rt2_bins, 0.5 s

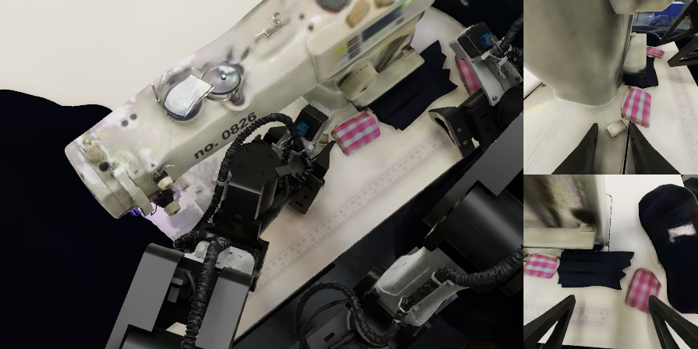R 154 -439 38, 66 4 -75, 4 -100 -2, 94. L 229 -253 14, 24 -85 -46, -96 -28 0, 42. Camera 29 -13 1005, 20 -15 -97, -61 -79 0

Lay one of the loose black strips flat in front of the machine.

0 128 128 128 128 128 128 0 128 128 128 128 128 128 141
